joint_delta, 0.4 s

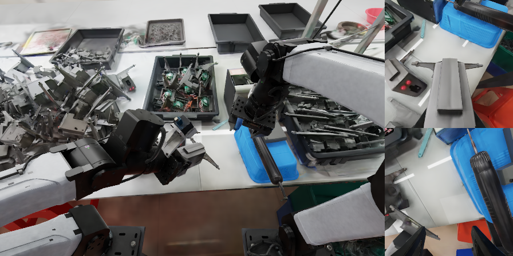R joints 16 85 67 -65 -7 34, 264 -135 140, 9 15 -98, -30 -94 -17, 59. L joints -44 51 27 -21 6 4, 184 30 121, 43 -56 -71, -78 -63 2, 40. Camera -73 -6 569, 63 2 -78, 2 -100 -1

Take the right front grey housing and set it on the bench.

R546603622422382834507 L494503504530480501460
